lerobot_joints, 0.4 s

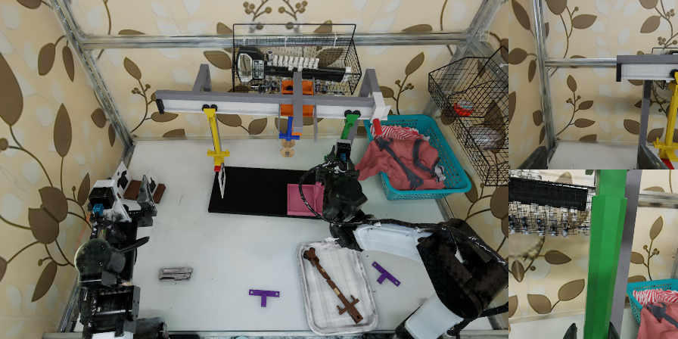R joints 33 95 45 60 44 -9, 434 -167 273, 97 -20 11, -21 -98 2, 20. L joints 6 24 30 5 1 0, 257 325 379, 98 8 20, 8 -100 -2, 68. Camera -115 49 881, 62 2 -78, 0 -100 -2
{"right_j1.pos": 32.8, "right_j2.pos": 95.1, "right_j3.pos": 44.9, "right_j4.pos": 60.0, "right_j5.pos": 44.4, "right_j6.pos": -9.3, "right_grip.pos": 21, "left_j1.pos": 5.8, "left_j2.pos": 24.3, "left_j3.pos": 30.1, "left_j4.pos": 5.1, "left_j5.pos": 0.7, "left_j6.pos": 0.2, "left_grip.pos": 73}

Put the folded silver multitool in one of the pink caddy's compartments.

{"right_j1.pos": 34.7, "right_j2.pos": 96.3, "right_j3.pos": 48.1, "right_j4.pos": 59.4, "right_j5.pos": 41.9, "right_j6.pos": -8.8, "right_grip.pos": 21, "left_j1.pos": 5.8, "left_j2.pos": 24.3, "left_j3.pos": 30.1, "left_j4.pos": 5.1, "left_j5.pos": 0.7, "left_j6.pos": 0.2, "left_grip.pos": 72}
